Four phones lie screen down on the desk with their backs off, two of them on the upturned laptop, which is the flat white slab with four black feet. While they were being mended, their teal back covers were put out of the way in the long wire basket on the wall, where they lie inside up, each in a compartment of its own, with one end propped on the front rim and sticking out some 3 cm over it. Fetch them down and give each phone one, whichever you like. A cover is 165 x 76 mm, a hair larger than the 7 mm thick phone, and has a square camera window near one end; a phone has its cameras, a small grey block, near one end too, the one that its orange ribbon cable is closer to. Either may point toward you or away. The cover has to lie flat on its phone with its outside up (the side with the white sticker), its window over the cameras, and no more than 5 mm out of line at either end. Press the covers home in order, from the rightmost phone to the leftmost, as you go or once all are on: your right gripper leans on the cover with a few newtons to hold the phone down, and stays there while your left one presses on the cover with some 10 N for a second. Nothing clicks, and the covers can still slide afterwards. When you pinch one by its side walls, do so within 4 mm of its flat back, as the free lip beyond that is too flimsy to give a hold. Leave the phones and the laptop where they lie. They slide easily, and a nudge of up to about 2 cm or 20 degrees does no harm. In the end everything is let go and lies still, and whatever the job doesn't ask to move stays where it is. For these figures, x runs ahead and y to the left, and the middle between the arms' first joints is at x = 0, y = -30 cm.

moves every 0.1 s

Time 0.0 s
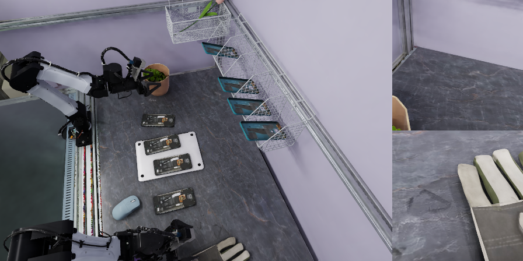C556 R499723283587546517521495402093 L454689447587520545548488413094

R500490500 L502501497501503504500
R500480500 L503501495502505508500
R508458506500500498500 L504501486503513518500
R518438513501500496500 L505495479505519524500
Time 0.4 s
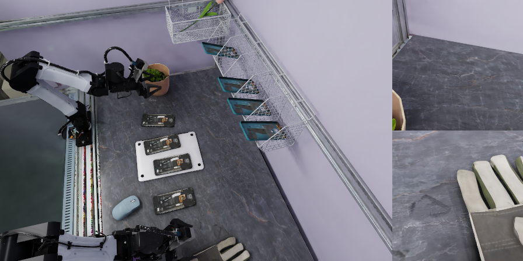C556 R499720283587547516521495402093 L455692446587527542545491411094

R532432526501499495500 L495490470505526529500
R537439537500499497500 L484496464504529534500
R538449545500499499500 L466502456501532537500
R537455548500500499500 L454504449498534538500
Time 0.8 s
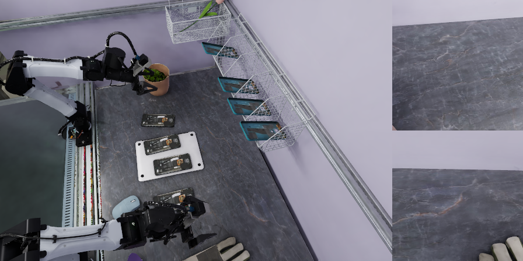C556 R512695295591537521524495403093 L455684438586546522523505403094

R533458548500501499500 L444504448496533534500
R529456548501502498500 L440501448494531530500
R524451552502502497500 L448503457494524523500
R521448555503502496500 L458502466495518517500
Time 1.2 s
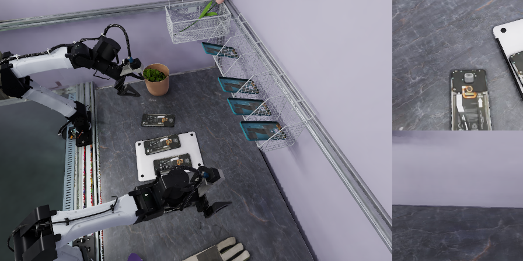C556 R524676317592531525527496404093 L440682424571570497492504400094

R515447559503502496500 L472503478496512511500
R511448560503502496500 L483501486497508506500
R503452558504502497500 L490497491498505502500
R498454557504502497500 L495494494499503500500
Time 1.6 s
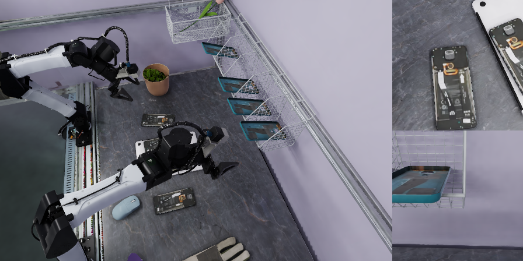C556 R527657340593522529530499405093 L435684421565576490485500401094

R496467541503503498500 L497492496
R496478529502503499500 L498492497
R499493510500504501500 L498492497
R501500502499504502500 L499495498
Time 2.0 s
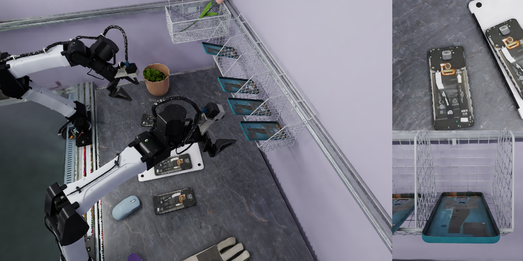C556 R525649350594520529530501405093 L435682420565575489484500401094

R502501497499503501500 L499497499
R502499498
R502498499
R502498499
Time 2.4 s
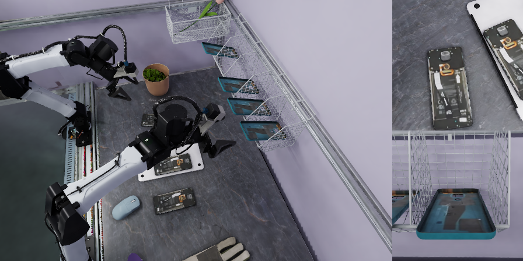C556 R525650350594521528528500404093 L434682420565575489483500401094

R502498500
R502498500
R501498500
hold
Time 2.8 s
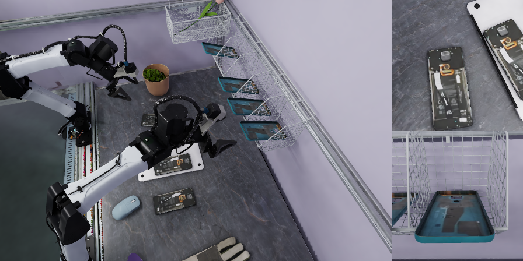C556 R526650350594520527527500404093 L434682420565575489483500401094

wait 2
R503501501
R506503502
R515508506
R522512509499500501500
R527515510
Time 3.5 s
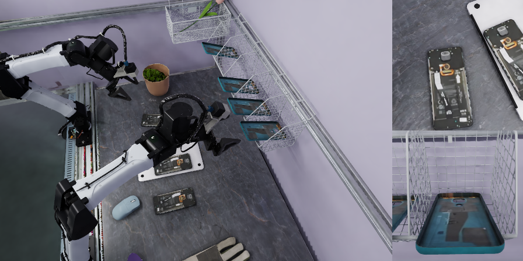C556 R529651352594520527527500404093 L434682420565575489483500401094

R528516508498499501500
R524514506
R522511507
R515506506
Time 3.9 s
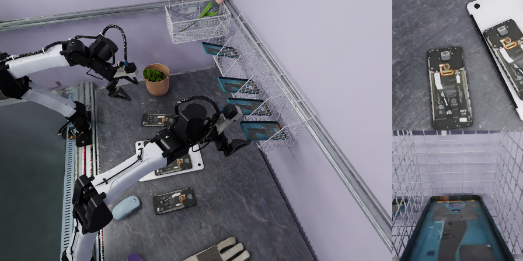C556 R539656354595521525525500403093 L434682420565575489483500401094

R510504505
R505503503
R502502502
R502502501
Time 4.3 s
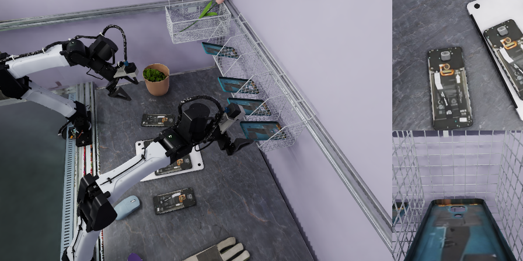C556 R540656355594521525526500403093 L434682420565575489483500401094

R502503500
R501503500
R502503500
R501503500
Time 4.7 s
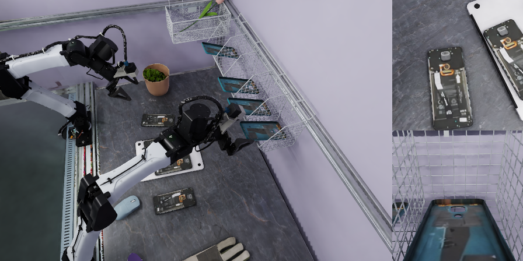C556 R541656355594521526527500404093 L434682420565575489483500401094

R501502501
R500503501
R500503501
hold
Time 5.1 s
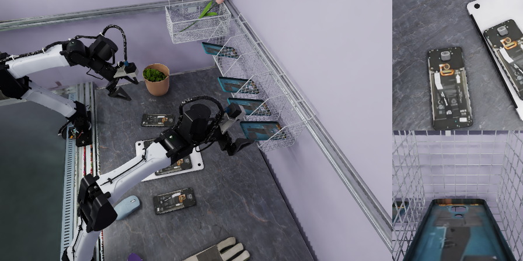C556 R541657355594521527528499404093 L434682420565575489483500401094

hold
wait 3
R500501500500500500468
R500502500500500500468
R500502500500500500484
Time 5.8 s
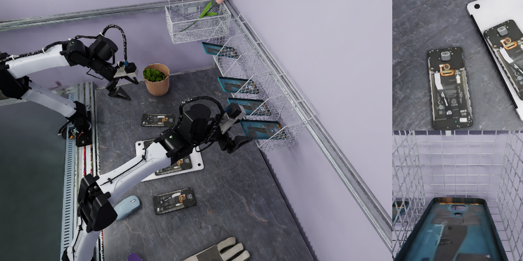C556 R541657355594521527528499404075 L435682420565575489483500401094

R500502500500501500486
R500501500500500500486
R500501500500500500486
R499501500
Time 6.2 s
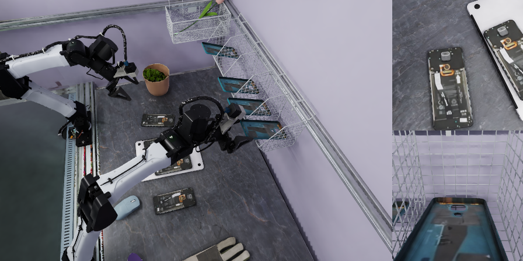C556 R541657355594521527528499404076 L435682420565575489483500401094

R498500500
R491492497
R483485495
R465476489 L506500499498498500500
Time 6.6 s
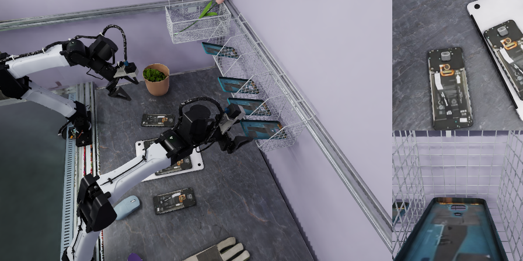C556 R541657355594520527528499404076 L435682420565575489483500401094

R449466483 L512499499496495499500
R427458479 L534498495488487497500
R416454477 L552497491481480494500
R413459474503502501490 L568495483473474492500
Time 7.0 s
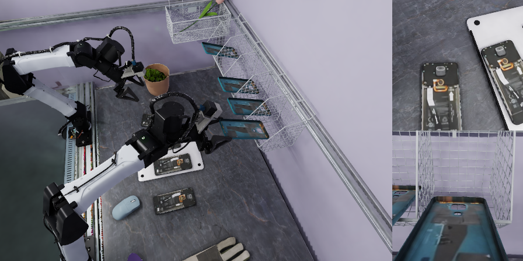C556 R523650351594522527529497404076 L442682418567573488491492401094

R416467473505502501490 L575492480468469489500
R437485476515504504490 L574487475465468487500
R456501480523506507490 L571484472463468486500
R477514485535508512490 L567483466459470486500
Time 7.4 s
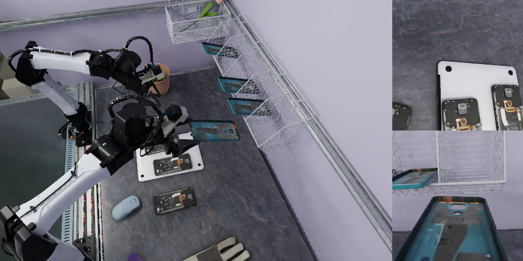C556 R499648346592525530529509405076 L465683407576563484517458411094

R489519489544509515490 L564483461457471487500
R494515492552510516490 L558484455454473488500
R493509494558510516490 L554484452453475488500
R493503493559510515490 L546485451452478489500
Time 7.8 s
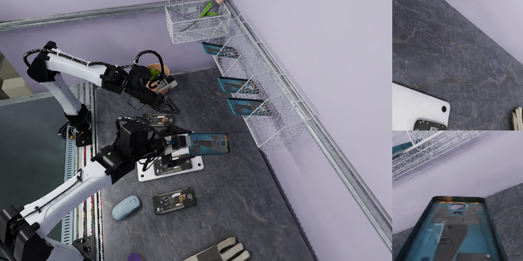C556 R497664344589533531512549413076 L482683391584550479530425441094

R492500493558510515490 L540486451453480490500
R492500494558510516490 L533487449452482492500
R491502495559511517490 L530486446451484492500
R491502494556510517490 L528487449457487493500
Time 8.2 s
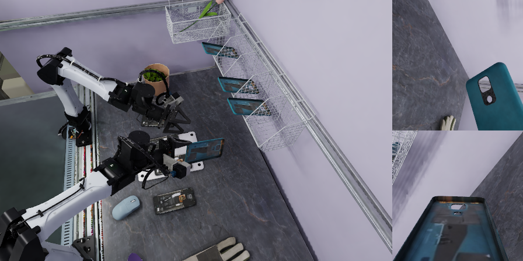C556 R495673342587534536493580441076 L490683375589537474532408478094

R491501495554510517490 L527489454464489495500
R493492496545508513490 L524491468475492496500
R494486497537507509490 L520492478484493497500
R496478498527505503490 L512495490491495498500
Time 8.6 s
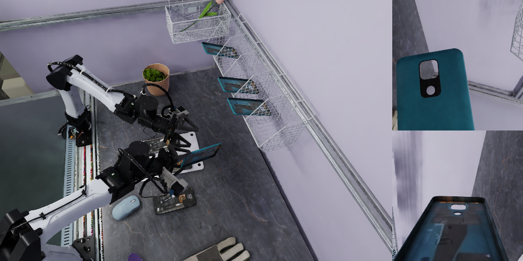C556 R492682340584536541470593479076 L498680361592526472529405508094

R498475498518503500490 L507499496495496499500
R499474498512502498490 L503503498498498500500
R500475498509501497490 L502505497
R500475498507501496490 L501506497
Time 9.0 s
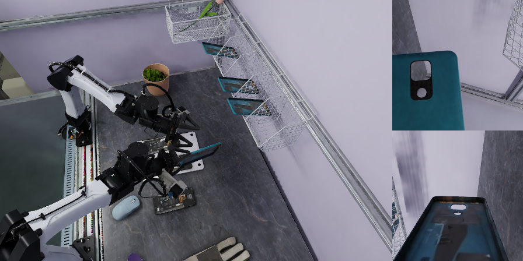C556 R492681341584535542468594487076 L499679361593524473528405511094

R500475497507501496490 L502506497
R500478498505501496490 L501506497
R501485499503500497490 L500504497
R501493500
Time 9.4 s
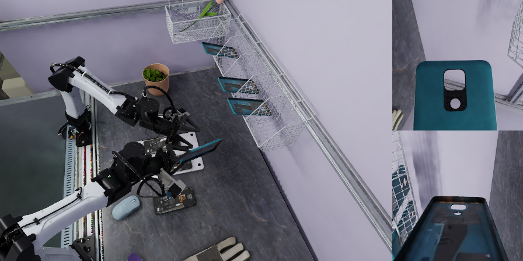C556 R492676340585530543471595492076 L499681360593525473528405511094

R501497500
R501497501
R500497501
R500497501
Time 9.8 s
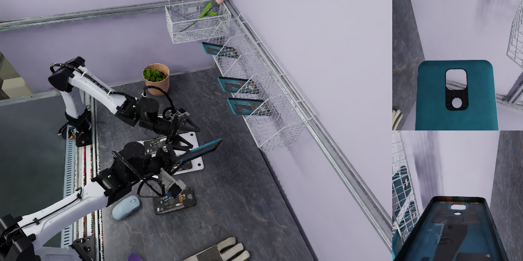C556 R492676340585530543471595492076 L499681360593524473528405511094

hold
hold
hold
hold
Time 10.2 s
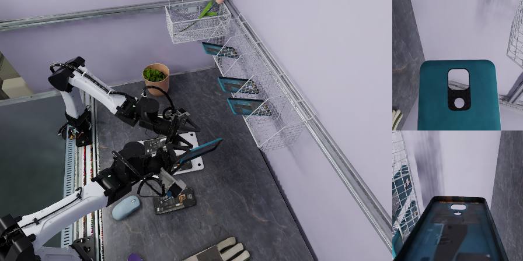C556 R492675340585529543471595492076 L499681360593524473528405511094

L500501500
L500503500
L499504500
L499505500
R497501503 L499506500
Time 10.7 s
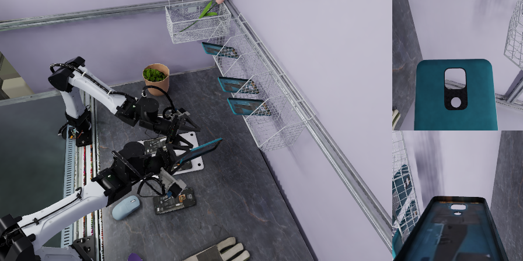C556 R492675340585529543471595492076 L500680360594523473527404511094

R495501506500498500490 L498507500
R489501512500496500490 L498508500
R484500517500495500490 L498508500
R480501521500493500490 L498509500
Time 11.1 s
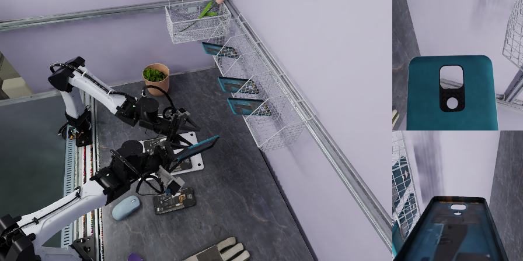C556 R489675343584529546472596491076 L500680360594523473527404512094

R481500520500494500490 L498509500
R486501514500496500490 L498508500
R489501510500497500490 L499507500
R494501506 L500504500
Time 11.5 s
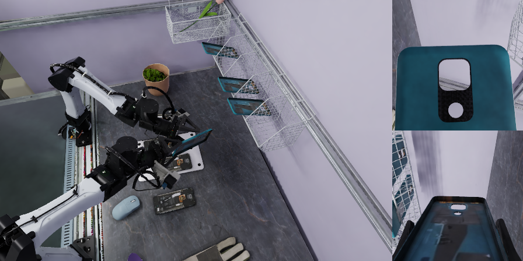C556 R485675347581529551472596490076 L499681360593524473528405511094

R497501503 L500503500
R498501502 L500502500
R498502502
R498502502
R498502502
